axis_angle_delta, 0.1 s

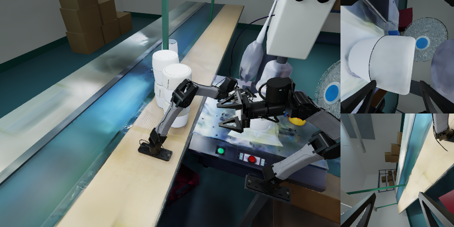R -91 -13 477, -29 93 -24, 11 -22 -97, 91. L 429 -146 202, 29 -90 -33, 6 -32 94, 92. Camera -615 -27 910, 70 28 -65, 36 -93 0

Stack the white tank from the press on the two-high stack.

right position: 0.0 0.0 0.0; rotation: -0.82 -0.47 0.31 0.1; gripper: 9.2
left position: -0.2 0.0 -1.7; rotation: -0.41 0.87 0.28 2.1; gripper: 9.2
